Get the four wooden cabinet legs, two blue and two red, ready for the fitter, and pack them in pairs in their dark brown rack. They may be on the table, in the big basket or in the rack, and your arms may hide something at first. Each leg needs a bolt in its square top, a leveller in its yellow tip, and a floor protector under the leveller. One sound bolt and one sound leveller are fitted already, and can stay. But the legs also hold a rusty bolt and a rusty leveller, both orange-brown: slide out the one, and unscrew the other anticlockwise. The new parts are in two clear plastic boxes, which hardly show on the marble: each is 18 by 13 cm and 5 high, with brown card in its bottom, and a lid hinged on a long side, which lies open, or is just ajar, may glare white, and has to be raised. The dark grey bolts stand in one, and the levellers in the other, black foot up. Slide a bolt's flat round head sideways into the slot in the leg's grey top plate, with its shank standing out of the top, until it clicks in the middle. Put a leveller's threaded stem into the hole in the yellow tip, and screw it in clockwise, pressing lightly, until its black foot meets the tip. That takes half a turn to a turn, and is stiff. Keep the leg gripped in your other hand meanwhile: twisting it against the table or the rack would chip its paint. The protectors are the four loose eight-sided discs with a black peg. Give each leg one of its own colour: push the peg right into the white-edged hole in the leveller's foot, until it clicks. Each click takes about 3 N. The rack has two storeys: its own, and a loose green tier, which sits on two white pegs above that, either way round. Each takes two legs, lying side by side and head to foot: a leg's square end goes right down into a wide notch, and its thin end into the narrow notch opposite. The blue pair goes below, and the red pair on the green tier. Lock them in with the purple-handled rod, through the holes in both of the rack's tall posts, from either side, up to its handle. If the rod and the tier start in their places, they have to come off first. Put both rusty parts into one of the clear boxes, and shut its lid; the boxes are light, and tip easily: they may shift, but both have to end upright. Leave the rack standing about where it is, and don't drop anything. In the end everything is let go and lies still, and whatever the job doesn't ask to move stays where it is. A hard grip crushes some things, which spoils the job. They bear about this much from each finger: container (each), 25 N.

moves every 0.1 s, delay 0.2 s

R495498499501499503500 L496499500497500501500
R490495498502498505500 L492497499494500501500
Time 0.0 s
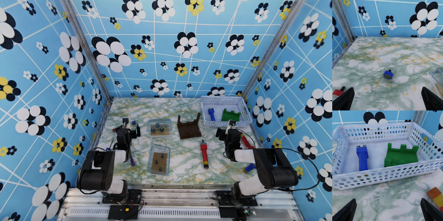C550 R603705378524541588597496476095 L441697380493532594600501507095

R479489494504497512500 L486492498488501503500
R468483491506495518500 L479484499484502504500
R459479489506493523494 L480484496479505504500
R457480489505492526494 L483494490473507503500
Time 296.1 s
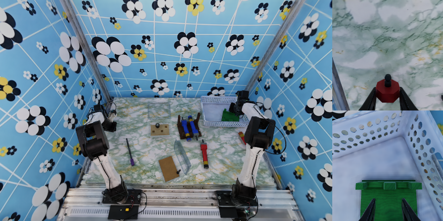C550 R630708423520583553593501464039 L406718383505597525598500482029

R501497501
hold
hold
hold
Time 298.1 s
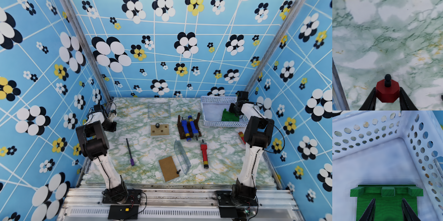C550 R631713424520583552593500464039 L406718383505597525598500482029

R503506508
R503507507
R503507507
R503506507
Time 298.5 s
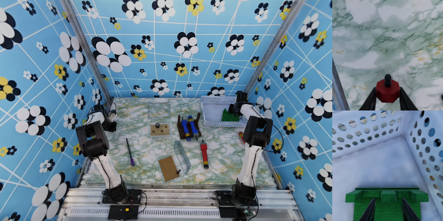C550 R632716425520583552593500464039 L406718383505597525598500482029

R503506507
R503505506
R503502506
R503501505
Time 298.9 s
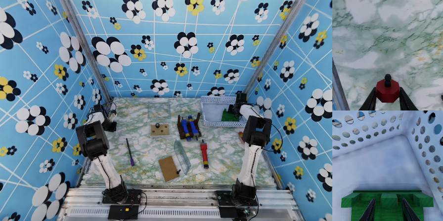C550 R632718426520583552593500464039 L406718383505597525598500482029

R503500505
R503500504
R502500504
R503500504
R502501503501500500462
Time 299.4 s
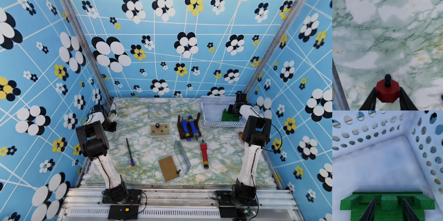C550 R632718426521582553593500464039 L406718383505597525598500482029

R502501502501500500462
R501500501500500500478
R500500501500500500478
R500500501500500500478
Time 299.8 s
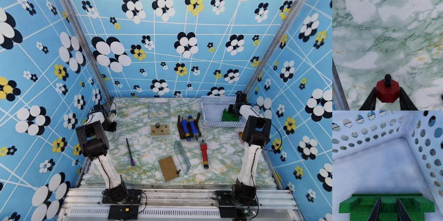C550 R632718427521582553593500464023 L406718383505597525598500482029

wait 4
R500496500
R500492499
R500484501
R500476502
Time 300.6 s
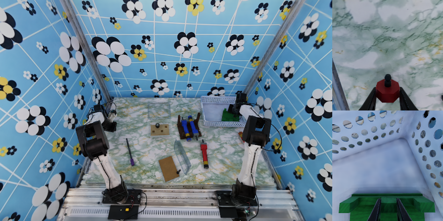C550 R633718427521582553593500464023 L406718383505597525598500482029

R500470506
R499471507
R496475505498499501490
R492480502497498501490
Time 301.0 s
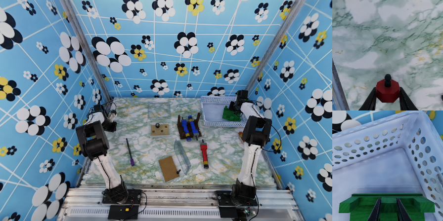C550 R633709431521580556593500464023 L406718383505597525598500482029

R485480498496497501490
R478476498496496501490
R470470494496495501490
R459467492497494501490
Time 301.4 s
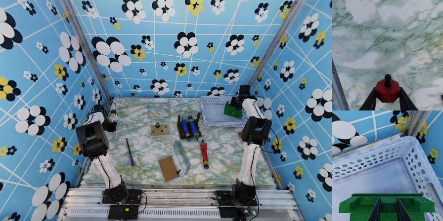C550 R633701433521580556593500464023 L406718383505597525598500482029

R447467484496494502490
R440461478497495502490
R444452474
R450445473503500500490
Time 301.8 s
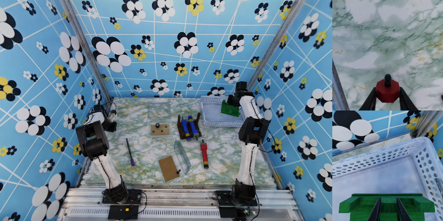C550 R618698431516584552596500472023 L406718383505597525598500482029

R458448472504501500490
R473460478504503500490
R472470476502502500490
R469474475
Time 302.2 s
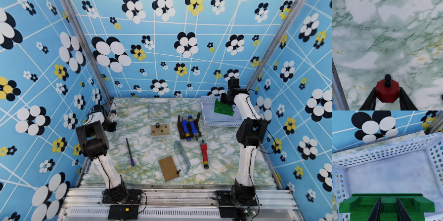C550 R606687427514582555597500475023 L406718383505597525598500482029

R462473472502501501490
R467470476503500501490
R467467475504500501490
R469468475505500501490
